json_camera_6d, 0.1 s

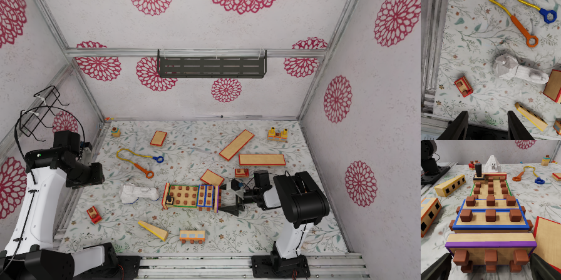R 50 242 887, -96 12 25, 7 -77 64, 91. L -407 142 752, -4 38 93, 98 -17 12, 45. Camera 890, -1 -63 -77
{"right": {"position": [0.050, 0.242, 0.887], "rotation": [-0.269, -0.628, -0.730, 0.066, -0.768, 0.637], "gripper": 0.091}, "left": {"position": [-0.407, 0.142, 0.752], "rotation": [-0.199, -0.911, 0.362, 0.979, -0.168, 0.115], "gripper": 0.045}}

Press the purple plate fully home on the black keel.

{"right": {"position": [0.050, 0.241, 0.885], "rotation": [-0.263, -0.624, -0.735, 0.062, -0.772, 0.633], "gripper": 0.092}, "left": {"position": [-0.407, 0.142, 0.752], "rotation": [-0.198, -0.911, 0.361, 0.979, -0.168, 0.115], "gripper": 0.046}}
